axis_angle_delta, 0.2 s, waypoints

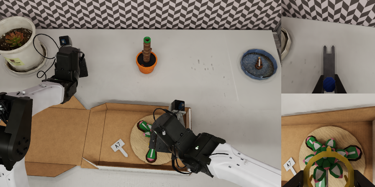R 252 -75 80, 48 22 -85, -2 -96 -27, 75. L 544 248 58, 81 14 -56, 18 -98 0, 16. Camera -1 -5 851, 46 1 -89, 1 -100 0

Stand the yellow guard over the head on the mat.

right position: 0.0 -0.6 4.7; rotation: 0.76 -0.64 0.12 0.8; gripper: 6.0
left position: 0.0 0.0 0.0; rotation: 0.38 0.08 0.92 0.9; gripper: 0.6
